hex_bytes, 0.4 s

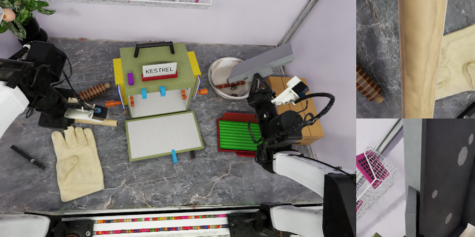R 288 501 399, -13 -15 98, 66 72 19, 6. L -249 563 270, 1 99 16, -8 16 -98, 19. Camera 734, 8 89 45, 100 -9 0

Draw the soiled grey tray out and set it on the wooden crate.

7B66846B77AA6654B1FFF800800800800800800F34
